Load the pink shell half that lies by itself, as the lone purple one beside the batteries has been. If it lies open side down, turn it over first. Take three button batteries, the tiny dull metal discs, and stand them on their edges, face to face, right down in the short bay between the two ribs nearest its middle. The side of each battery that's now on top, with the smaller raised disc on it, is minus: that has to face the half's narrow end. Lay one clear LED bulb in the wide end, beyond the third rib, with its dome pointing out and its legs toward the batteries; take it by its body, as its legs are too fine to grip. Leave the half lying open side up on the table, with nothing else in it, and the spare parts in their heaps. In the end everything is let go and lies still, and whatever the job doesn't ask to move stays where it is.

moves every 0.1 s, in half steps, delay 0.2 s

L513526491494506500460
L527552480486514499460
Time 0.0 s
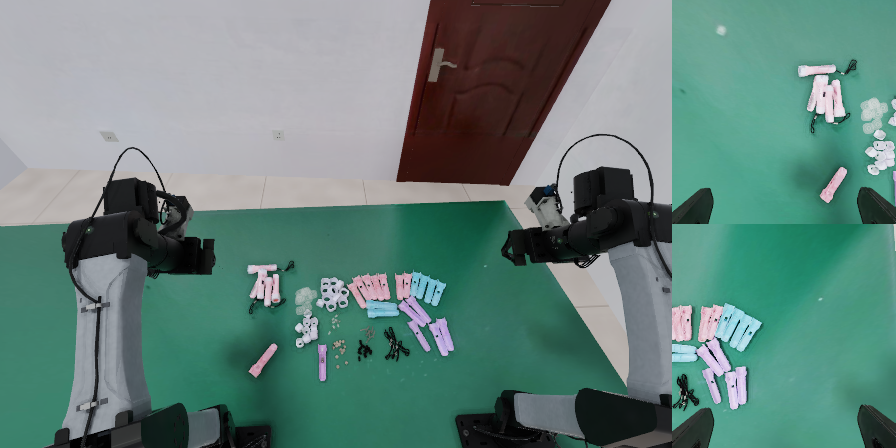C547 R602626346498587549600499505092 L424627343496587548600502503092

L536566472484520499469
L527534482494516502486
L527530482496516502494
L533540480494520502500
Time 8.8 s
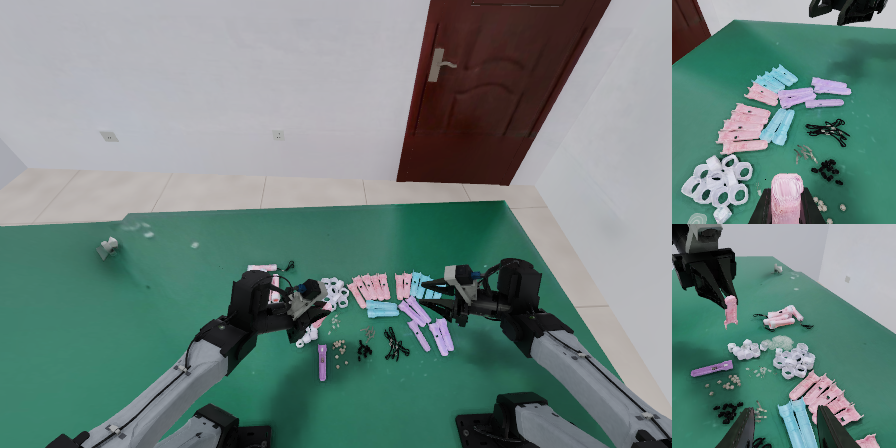C547 R548651336406519530529491595041 L498656332586538534534506406018

R441534454474450527500 L566476474488538461500
R462532462467462516500 L544486475485530475500
R464530470456476503500 L530496476483524485500
R463512478468488500500 L521488479489518487500
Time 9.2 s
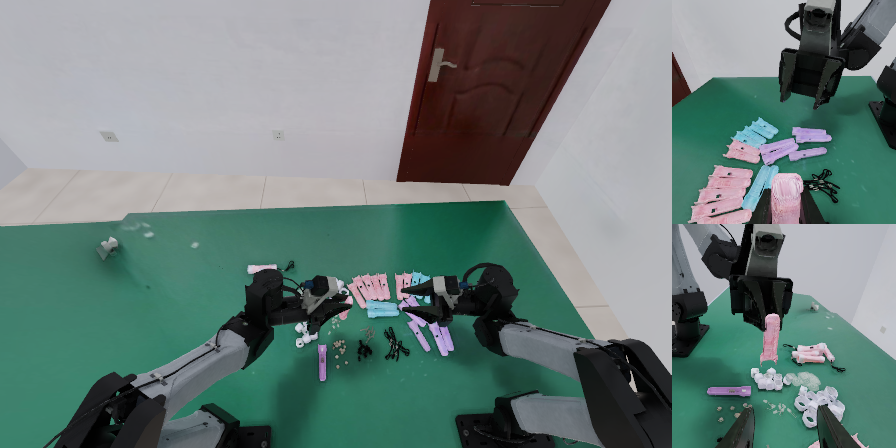C547 R538654333400501506506485599041 L510651332597515520519506402018

R459500485484494501500 L521488483493516488500
R464500498490500499500 L517490485495514490500
R470500504494502500500 L515494489494512492500
R475498509 L511494489494512494500
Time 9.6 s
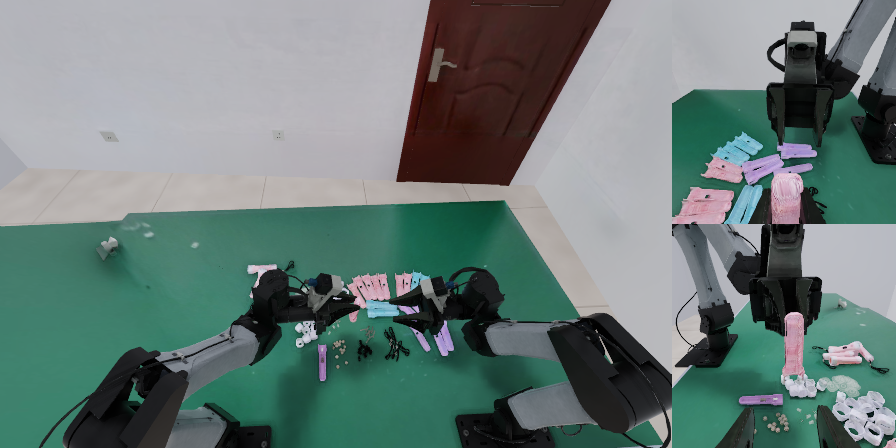C547 R532656328400501496496499600041 L514649331599508512512501401018

R477496511 L511494489494510494500
R477492513 L511492491496510494500
R475488513 L511492491498510494500
R475486513 L508494492498510496500
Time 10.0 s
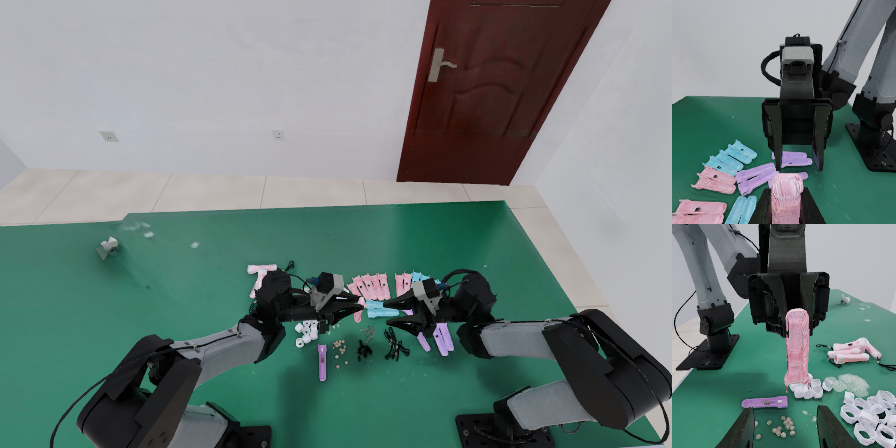C547 R529658328400502496496502600041 L516649330600504509509500400018

R481484511 L507492490498508496500
R487486511 L504490492500506498500
R491486511 L502490492500506498500
R491486511 L502492494
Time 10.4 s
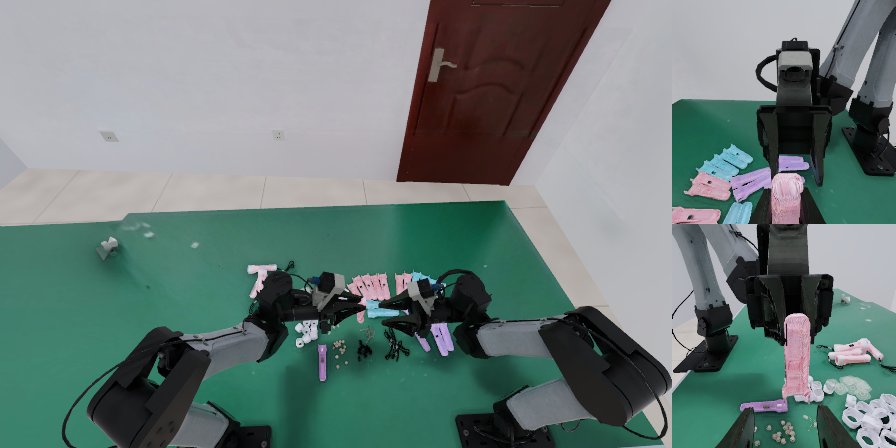C547 R526658328400502497497502600041 L517649330600502507507498400018

R491486509 L502492494
R491486509 L502492494
R491486509 L502490494
R491486509 L502490494
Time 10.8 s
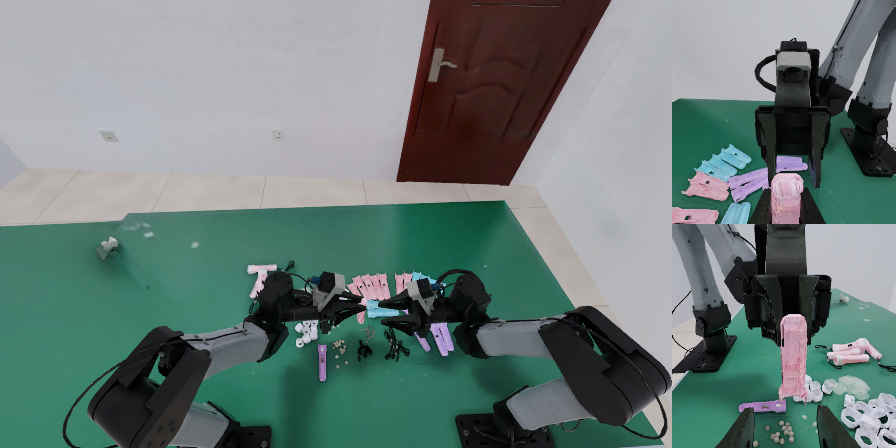C547 R526658328400502497497502600041 L517649330600502507507497400018

R492486508 L502490494
R492484508 L500490496
R492486508 L500490496
R492484508 L500490496
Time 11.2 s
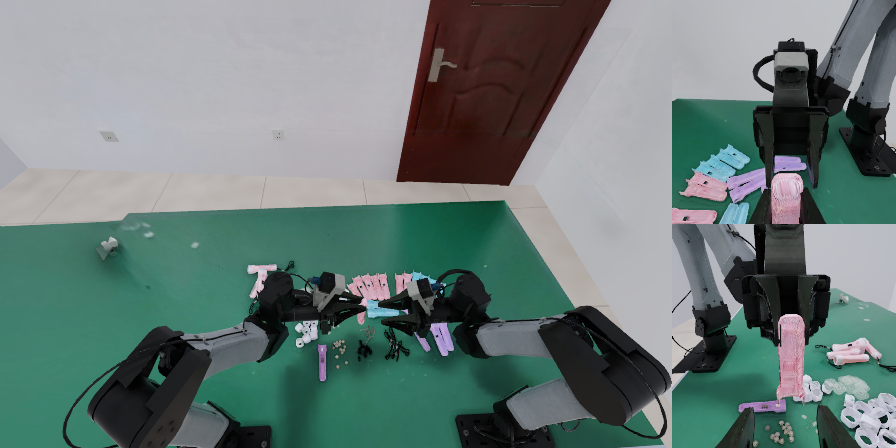C547 R526658328400502497497502600041 L517649330600502506506497400018

R494486508 L500490498
R494484508 L500490498
R494486508 L500490498
R494484508 L500490498
R494486508 L500490498
R494486508 L500490498
R494486508 L500490500
R494486508 L500490500
R494486508 L500490502
R494488508 L500490502
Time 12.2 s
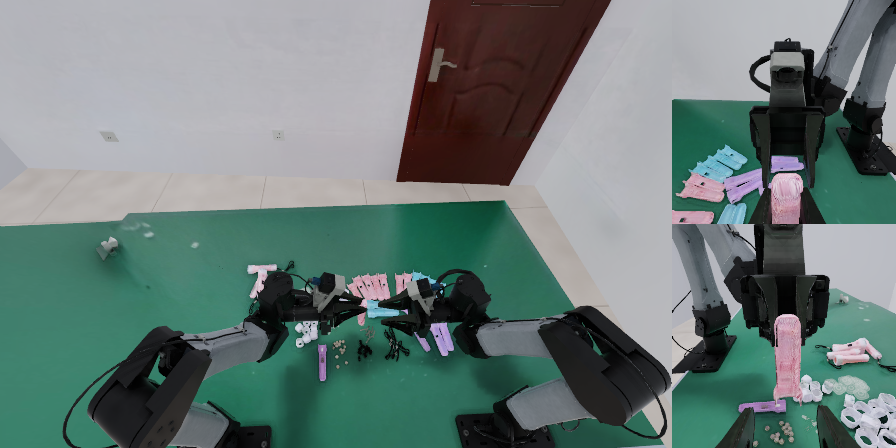C547 R526658328400502497497502600041 L517649329600502504505497400018

R496494506 L500490502
R496496502 L500490502
R498498500 L500490502
L500490502
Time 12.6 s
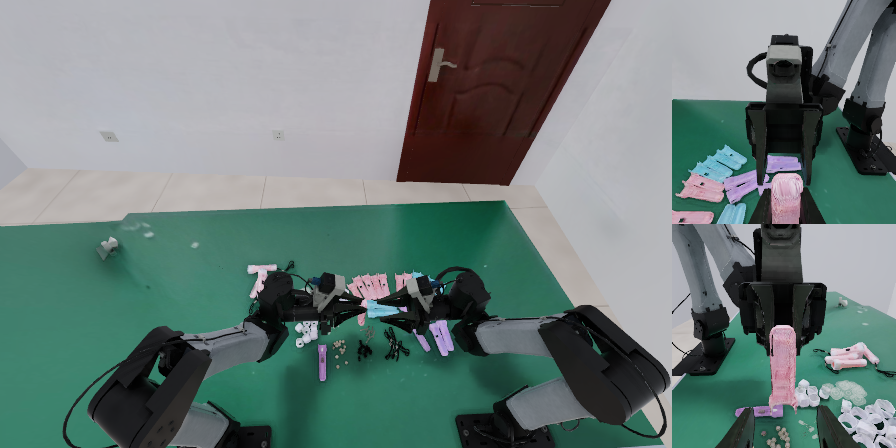C547 R525657329400501497497501600041 L517649329600502504504497400018

L502492502
L502492502
R484500501 L502492502
R470502500 L500492502
R466504500 L500492502
R472504504 L500492502
R478502507 L502492502
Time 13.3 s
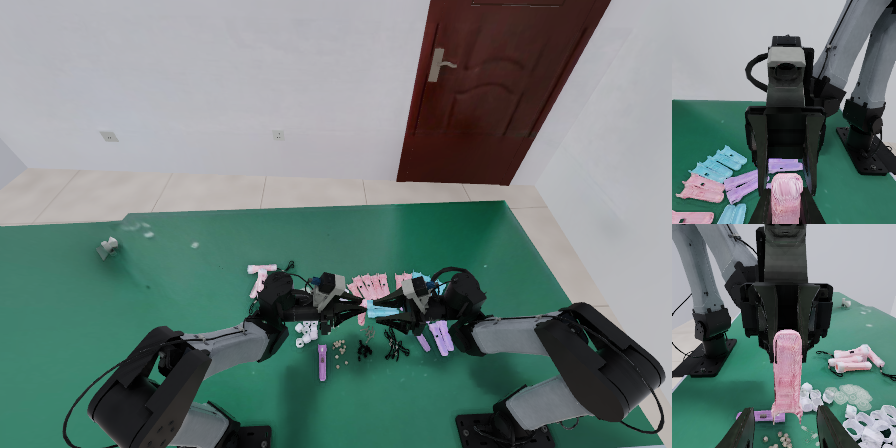C547 R523657328400501496496501600041 L517649329600502504504497400018

R480500507 L502492502
R482502505 L500492502
R482502503 L500494502
R482502503 L500494500
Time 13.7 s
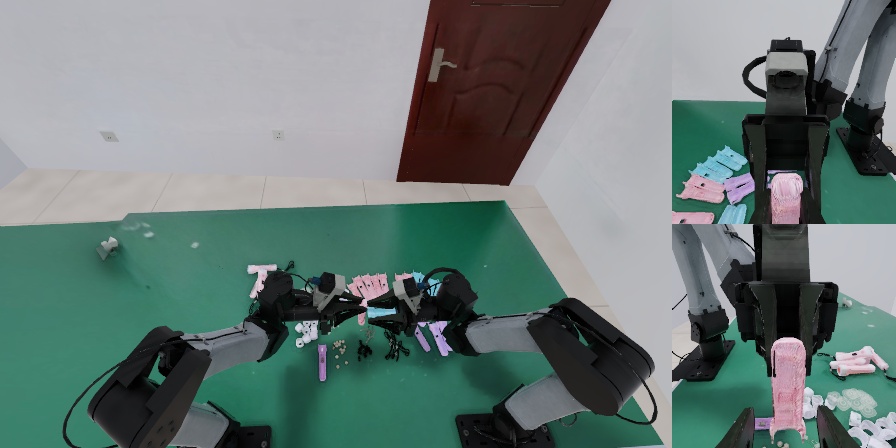C547 R518657328400501496496501600041 L517649329600502504504498400018

R486502503 L502494500
R492500506 L500494500
R498500504 L500494502
R498500504 L500494502
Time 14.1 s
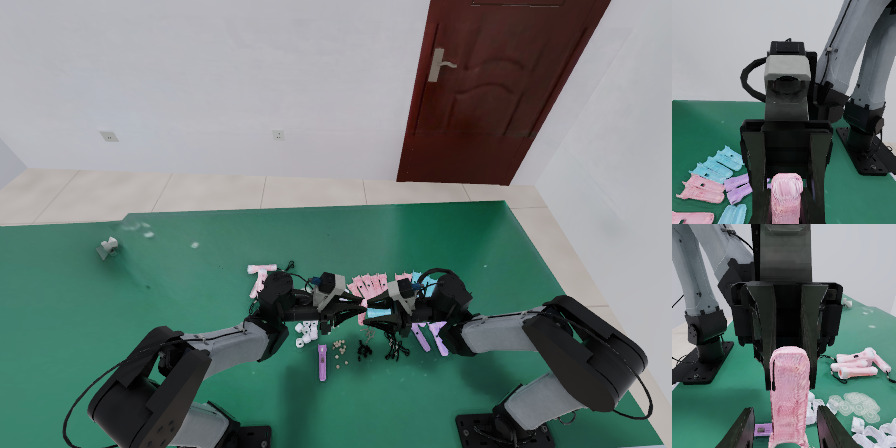C547 R516658328400501497497501600041 L517649329600502504504498400018

L500494502
L500494500
L502494500
L502494500
L500494502
L500494502
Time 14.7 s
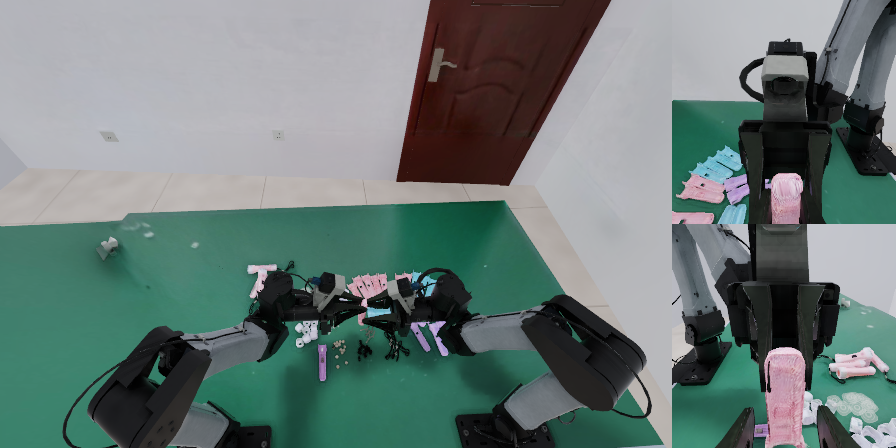C547 R515658328400501497497501600041 L517649329600502504504498400018

L500494502
L500494502
L500494500
L500494500
L500496500
L500496500
hold
L500496500
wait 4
R500500500500500500471
R500500500500500500471
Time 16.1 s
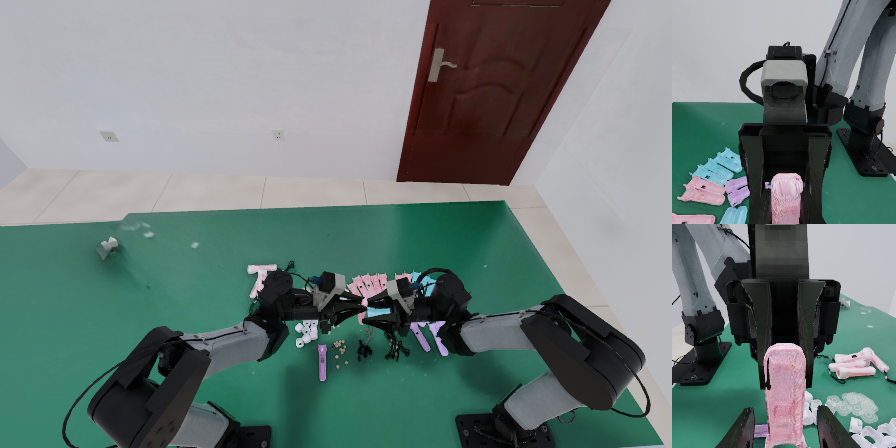C547 R515658329400501497497501600041 L517648329600501504504498400018

R500500500500500500487
R502500500500502500494
R500500500500502500494
R500500500500502500494
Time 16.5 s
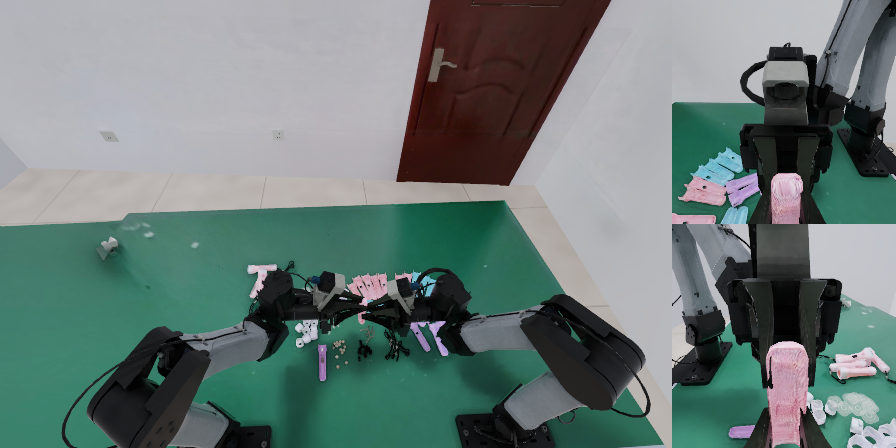C547 R515658328400501497497501600018 L517648329600501504504498400018

R502500500500502500504 L500500498500500500522
L500500498500500500522
L500502500500500500512
hold
hold
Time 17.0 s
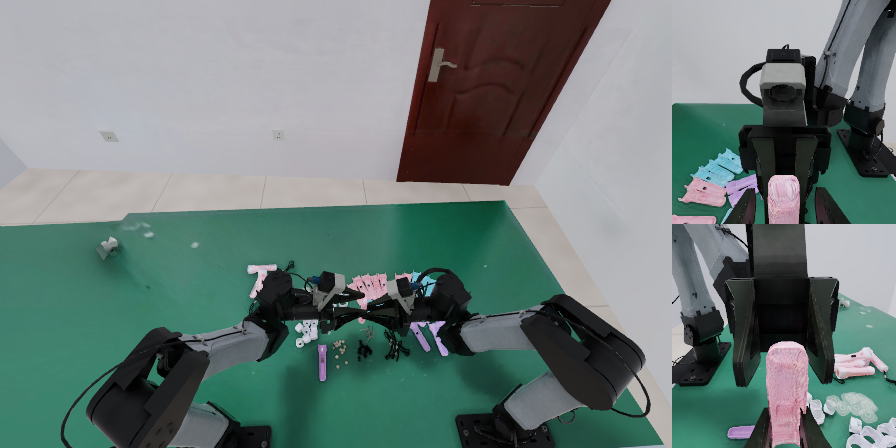C547 R515658329400501498498501600018 L517647329600501504504499400039

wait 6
L500504502
L502504500
L502504500
L500504502
L500504502
L500504502
L500504502
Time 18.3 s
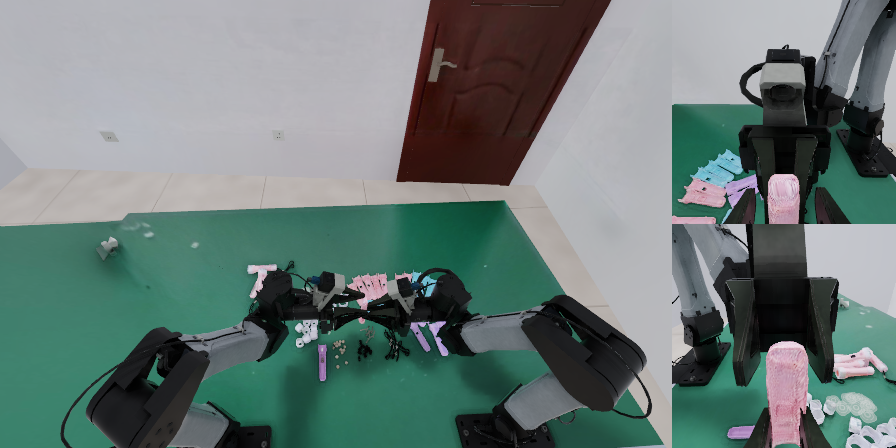C547 R515658329400501498498501600018 L517647329600501504504499400039

L500504502
L502504500
L502504500
L500504502
L500504502
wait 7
R512500501 L470502500
R524500501 L440502498
R534500500 L416502491
R530500502 L433498480
R506510494499508486500 L435502478497496512500
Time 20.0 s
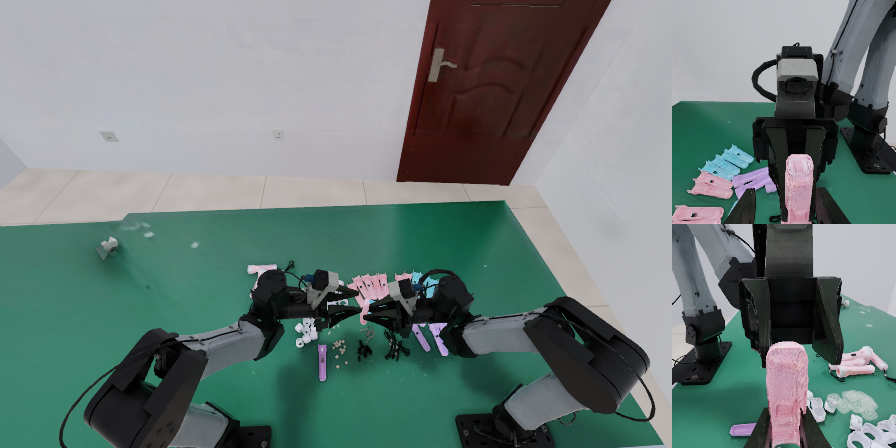C547 R517658328400501498498501600018 L512648331600501507507499400039

R489520489500516474500 L429512484495484522500
R479514491510526469500 L418496491509472525500
R470514500518532467500 L418490499521470525500
R469514512518538465500 L419490509520468529500
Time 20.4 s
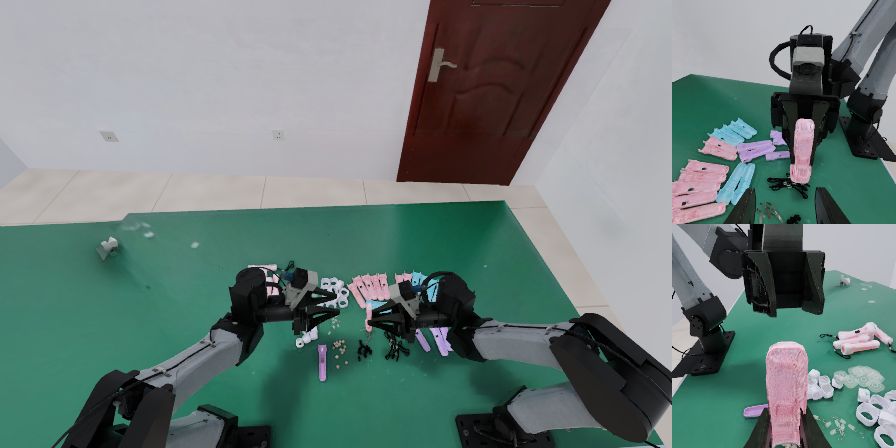C547 R518661325401513501502510599018 L500650330599511513514488402039

R469510522516542465500 L419482519522466529500
R466502528514544465500 L419480521522466531500
R466500528510544465500 L417482521516464533500
R468500528506546466500 L415486521512466533500
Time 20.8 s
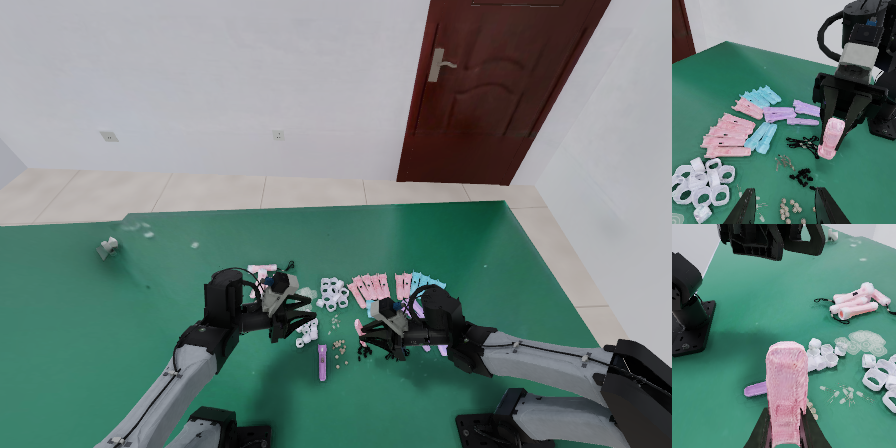C547 R514668319407535513517507598018 L486652330592527530534487407039

R470500528502546468500 L413486521508466533500
R468502526498548468500 L413488519504466532500
R468510524492548467500 L415490515502466532500
R467510520490548469500 L413490515498466532500
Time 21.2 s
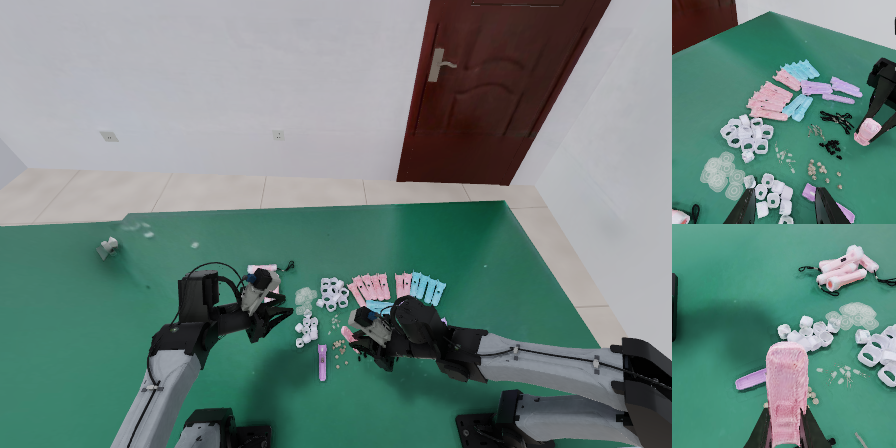C547 R509672317421555526532502595018 L472652332578543546554490416039

R467508518490548473500 L413492513494466532500
R463506512487546475500 L411494513492464530500
R463508510485546475500 L411498513486464529500
R459508508481546477500 L409500511482464527500
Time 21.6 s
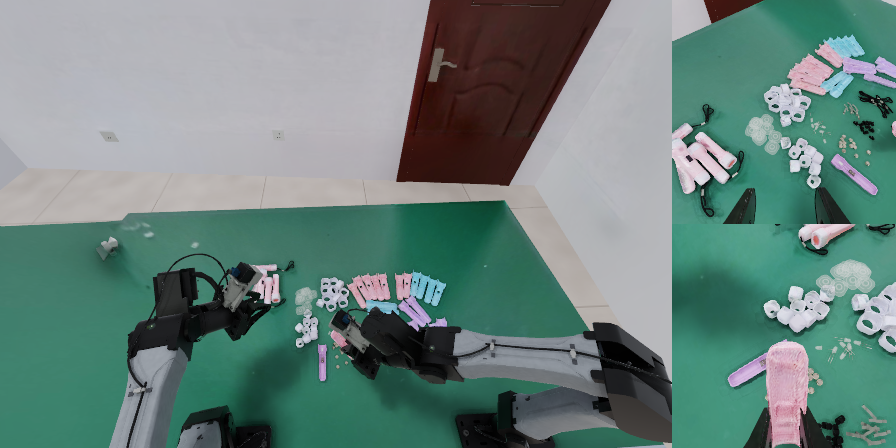C547 R506676316439571534548499588018 L460652334563555555569494428039

R458510505481544481500 L407500510480464525500
R456512501479544483500 L407502508479462523500
R456514497477544483500 L410500505479462521500
R452518493475542482500 L410500505477462519500
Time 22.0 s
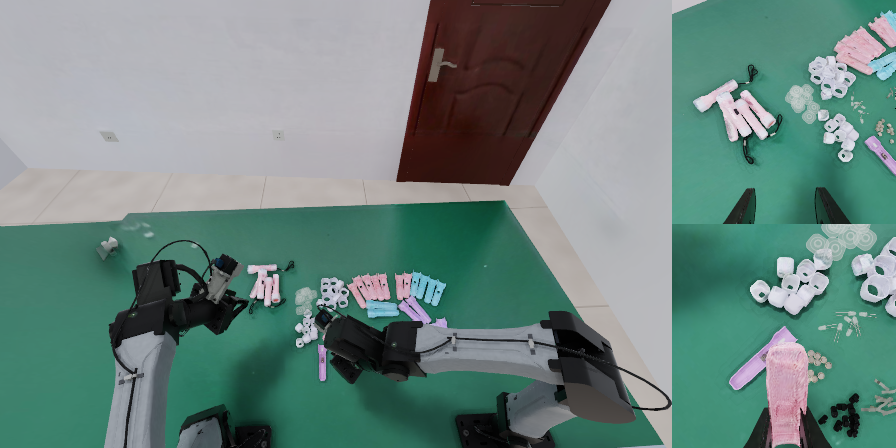C547 R502680314464586535565496576018 L444653336541570559584496446039

R450520493475542484500 L408500502473460516500
R451522489473542486500 L436500500481470511500
R453526483469540488500 L464498498492482508500
R451528479465540488500 L486494493498490504500
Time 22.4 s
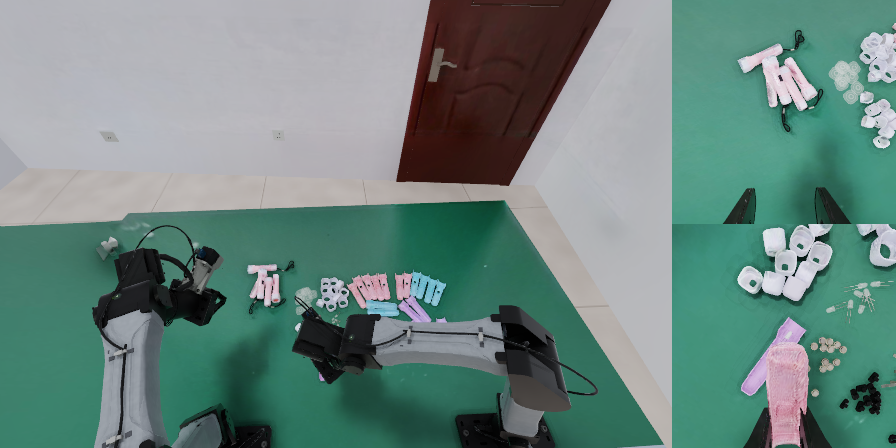C547 R497683312484595529578494562018 L430654338523581554593499463039

R451530477463540488500 L494492496
R451532479463540490500 L496490496
R455534479460540492500 L498490496
R455534477460540492500 L498490496
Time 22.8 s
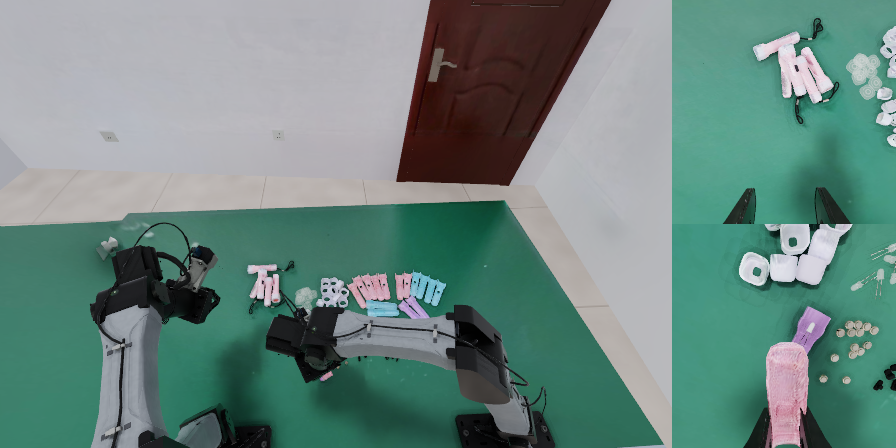C547 R491686309498599514588495547018 L428655337518583553595500467039

R457536479458540491500 L500490496
R465542484472528496500 L500490496
R475544486484516499500 L500490496
R485538489492506498500 L500490496
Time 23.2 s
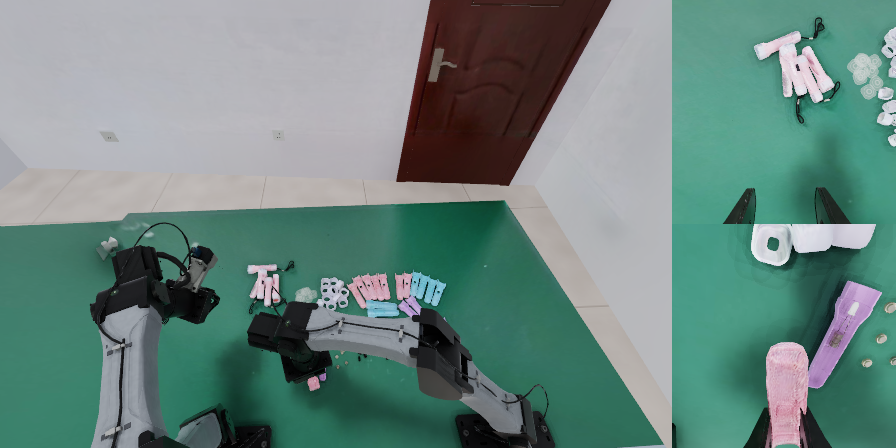C547 R486689305505600498594496534018 L427655337518583553595500468039

R486536493 L500490496
R488538495498500498500 L500488496
R486536493 L500490496
R491534491 L500492498
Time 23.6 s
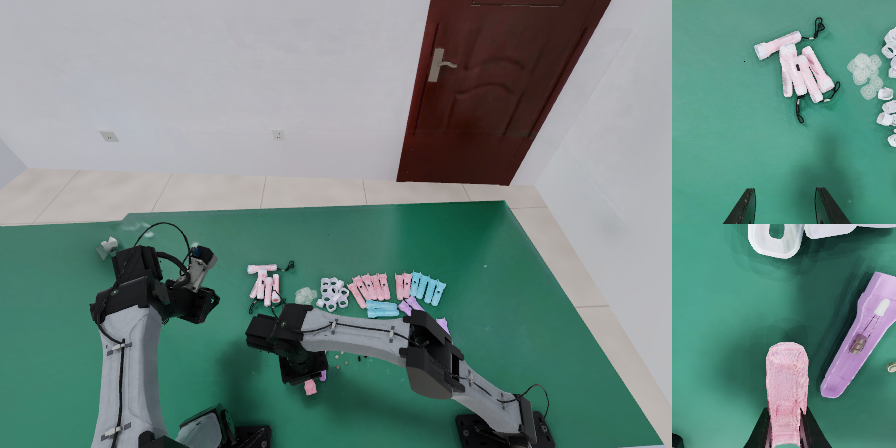C547 R484694304506599492596497528018 L427654337518583553595500468039

R497538490500498494500 L500496498
R501542490500498492500 L500496498
R504540492498498492500 L500496498
R506536496499500490500 L500496500
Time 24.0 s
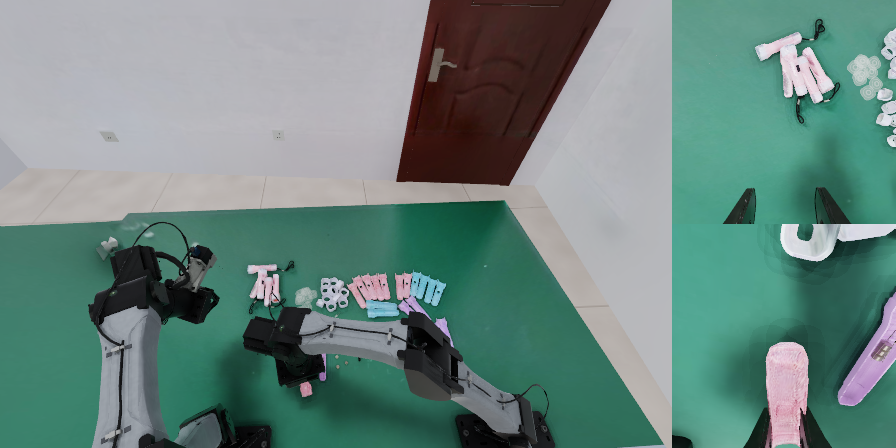C547 R481695303503600493596499529018 L427654337517583553595500468039

R508534500499500490500 L500496498
R506532502498500492500 L500496498
R504526502500500494500 L500496498
R504524502500500494500 L502496500
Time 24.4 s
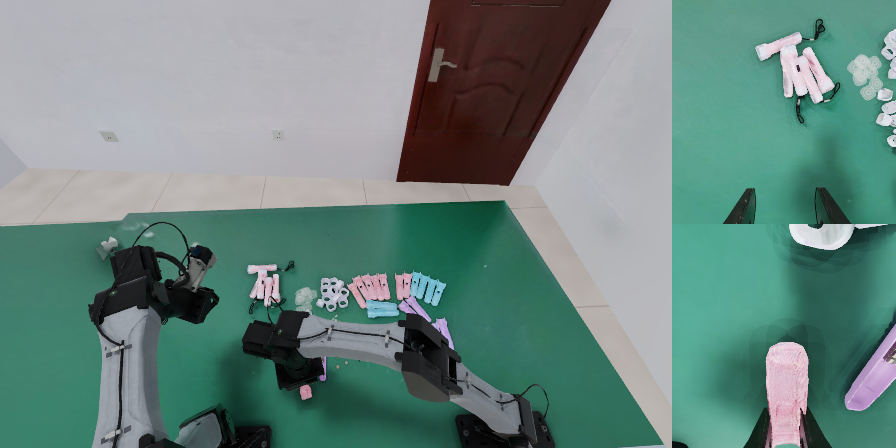C547 R481696302504600492596499529018 L427654337517583553595500469039

R506524502500500492500 L502496500
R506524502500500492500 L502496500
R504524502500500494500
R502524502
R506524502500500494500
R506524502500500492500
R506524502500500492500
R504524502500500494500
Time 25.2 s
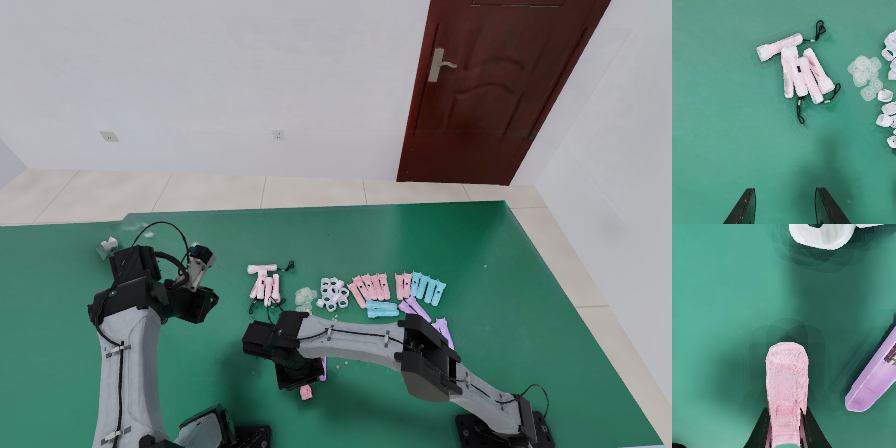C547 R481697302504600492596499529018 L427653337517583554595500469039

R502524502
R506524502500500494500
R506524502500500492500
R506524502500500492500
R504524502500500494500
R502524502
R506524502500500494500
R506524502500500492500
R506524502500500492500
R504524502500500494500
R502524502
R504528502500500494500
R504530500500500492500
R506530500500500492500
R506530500500500492500
R506528500500500492500
R506528502500500492500
R506528502500500492500
R506530500500500492500
R506528502500500492500
R506528502500500492500
R506528502500500492500
R506528502500500492500
R506528502500500492500
R502524502
R498510502
R498508502
R498508502
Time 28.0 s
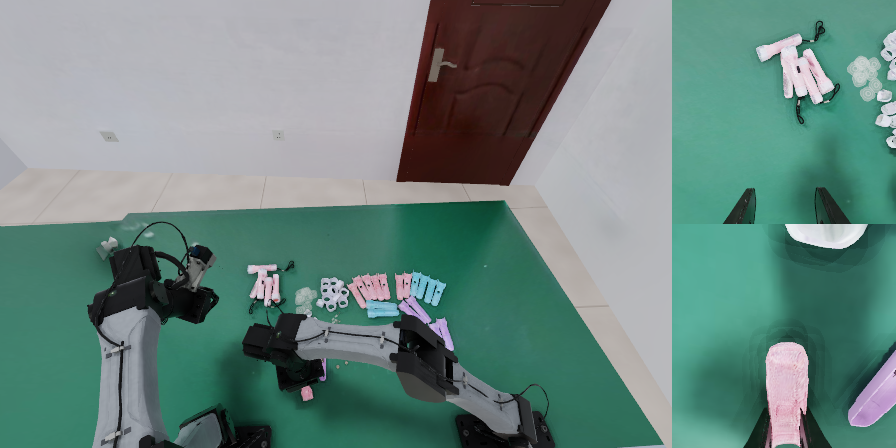C547 R482699302506600492596496529018 L427653337517583554595500469039

R498508502
R498508502
R498508502
R498508502
R498508502
R498508502
R498508502
R498508502
R498508502
R500506500
R500506500
R500508500500500500520
R500508500500500500520
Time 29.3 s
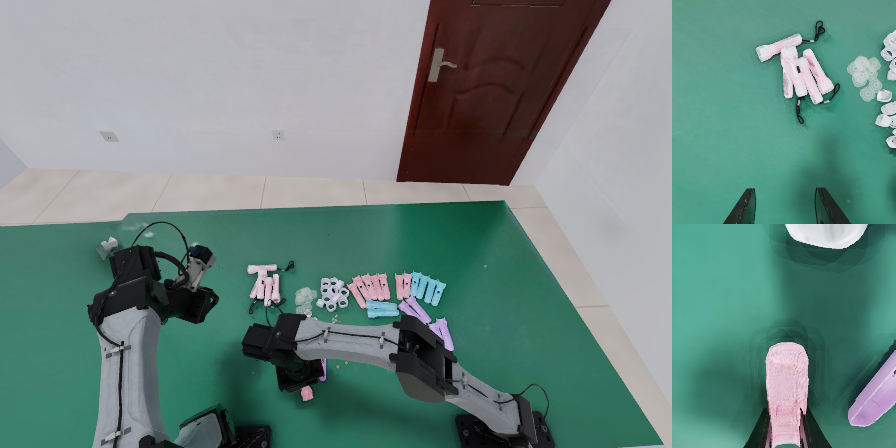C547 R482699302507600493595496529018 L427653337517583554595500469039

R500508500500500500512
R502508498
R502508498
R502508498
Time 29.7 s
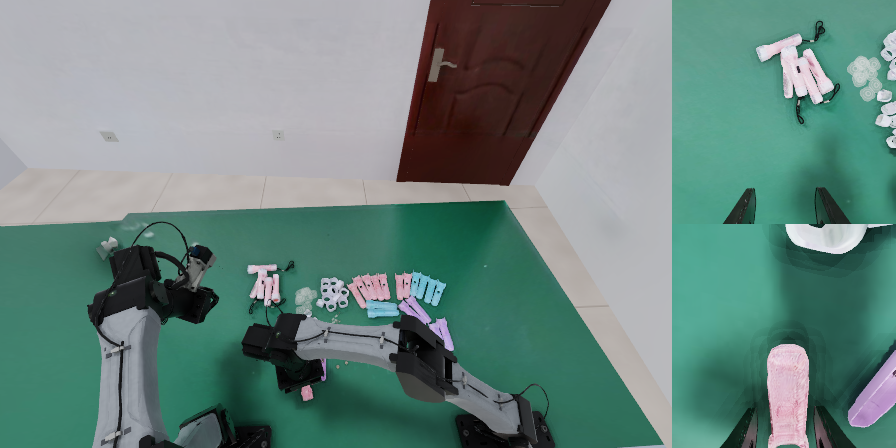C547 R481699302506600493596496529037 L427653337517583554595500469039

R502508498
R502508498
R502508498
R502508498
R502508498
R502508498
R502508498
R502508498
R498484500500500504500
R492462502501500510500
R490440501503500516500
R486420503503500520500
R499418510517496523478
R513422519530490526478
R527430524541486522489
R534440526545484519500
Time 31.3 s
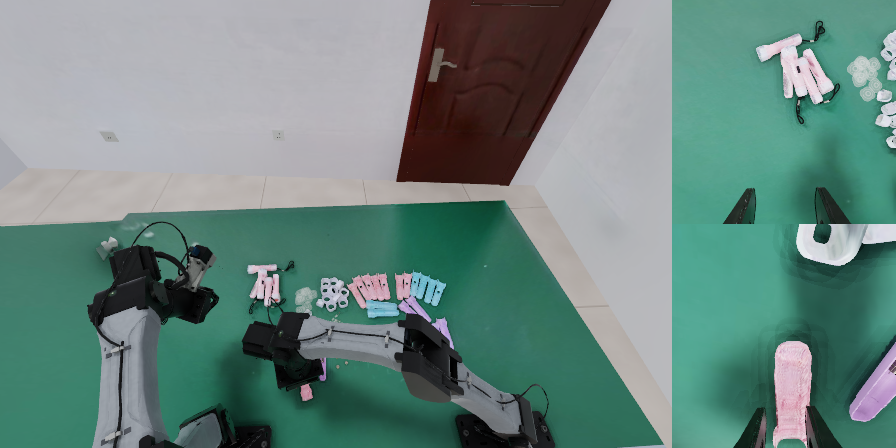C547 R480697303502600495596500529026 L427653337517583554595500469039

R538448530547482517500
R540452532549482517500
R540450534549482517500
R540448534549480519500
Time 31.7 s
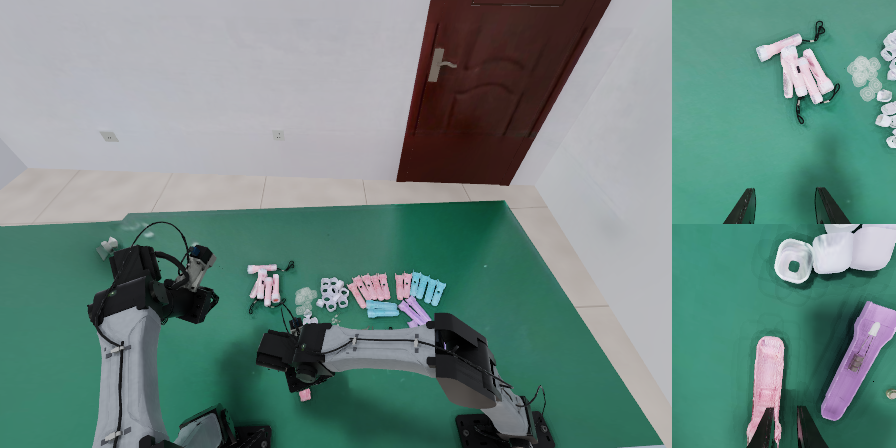C547 R484693306489598518593504537016 L427653337517583554595500469039

R540448534549480519500
R544450535549480519500
R544452535549482517500
R544454533549482517500
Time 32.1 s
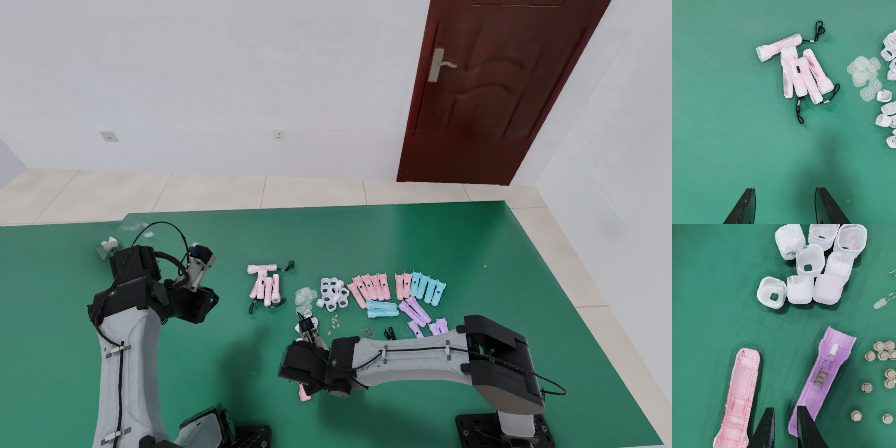C547 R489692310475589538589505546016 L427653337517583554595500469039

R544454531547482517500
R546458529547482517500
R544458529545482517500
R546464527545482515500
